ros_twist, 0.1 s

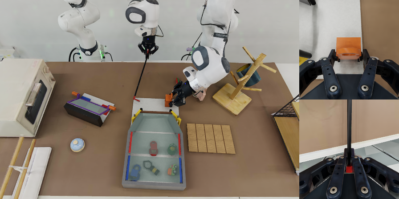R 122 -7 40, 14 -7 -99, -20 -98 4, 9. L 468 120 47, -4 -59 -81, -100 7 0, 57. Camera 1060 -9 886, -58 1 -82, 1 100 1

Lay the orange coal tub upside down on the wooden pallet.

right_twist: {linear: {x: 0.000, y: 0.000, z: 0.000}, angular: {x: 0.00, y: 0.00, z: 0.00}}
right_gripper: {position: 0.000}
left_twist: {linear: {x: -0.001, y: 0.003, z: -0.004}, angular: {x: 0.00, y: 0.00, z: 0.00}}
left_gripper: {position: 0.016}
